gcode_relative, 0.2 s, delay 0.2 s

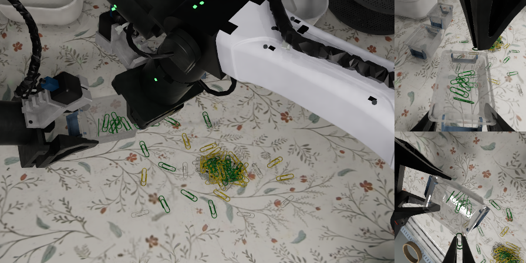R 249 55 118, -8 42 -91, 60 -71 -38, 7. L 251 130 75, 21 -78 -59, -96 -27 1, 56. Camera 3 3 704, 36 -5 -93, -1 -100 5

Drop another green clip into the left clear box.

T1 G91 G1 X0.3 Y-0.4 Z0.3 A0.0 B0.0 C0.0 S0.0
T2 G91 G1 X0.0 Y0.0 Z0.0 A0.0 B0.0 C0.0 S14.2
